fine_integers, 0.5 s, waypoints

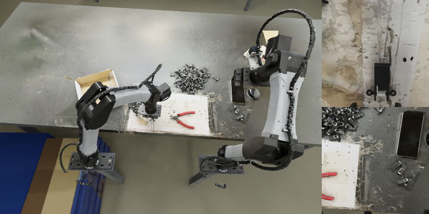R 276 -353 308, 45 2 -89, 2 -100 -1, 93. L 230 37 36, -1 2 -100, -9 -100 -2, 35. Camera -173 -4 872, 49 -1 -87, 2 -100 2
27569,-35271,30846,-30457,-322,-7178,9320,23009,3749,3647,-31231,1394,121,3522

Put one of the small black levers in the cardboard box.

27566,-35270,30846,-30456,-322,-7176,9320,23089,3385,1581,-31368,1423,97,3496
